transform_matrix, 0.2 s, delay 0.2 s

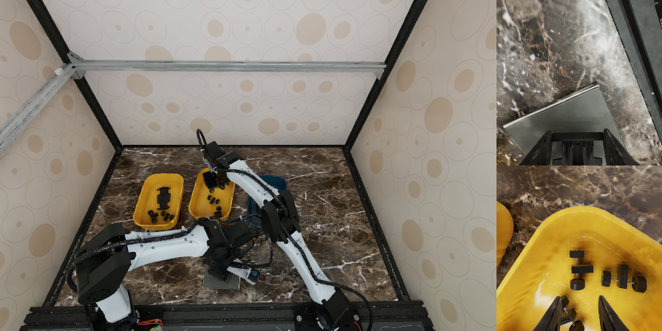R 472 78 66, 31 32 -89, 50 -86 -13, 36. L 127 -5 43, -11 -18 -98, -89 46 1, 49. Camera -116 -44 866, 65 -2 -76, -2 -100 2
right matrix: 0.810 0.496 0.314 0.472 0.401 -0.858 0.321 0.078 0.429 -0.134 -0.893 0.066; gripper: 0.036
left matrix: -0.442 -0.890 -0.108 0.127 -0.871 0.455 -0.184 -0.005 0.213 0.013 -0.977 0.043; gripper: 0.049

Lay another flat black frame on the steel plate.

right matrix: 0.804 0.492 0.335 0.476 0.393 -0.862 0.321 0.081 0.446 -0.126 -0.886 0.067; gripper: 0.035
left matrix: -0.472 -0.873 -0.119 0.123 -0.846 0.487 -0.217 -0.014 0.248 -0.002 -0.969 0.045; gripper: 0.044
